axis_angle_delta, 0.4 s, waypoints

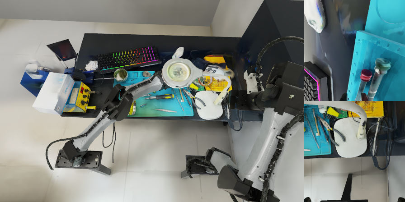R 190 -358 299, 46 -1 -89, -2 -100 0, 93. L 507 -112 28, 77 -4 -63, -63 -19 -75, 16. Camera -118 -35 849, 47 1 -88, 4 -100 1

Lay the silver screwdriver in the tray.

right position: 0.0 0.0 0.0
left position: 0.0 -0.2 -0.6; rotation: 0.76 0.65 0.00 0.9; gripper: 1.5
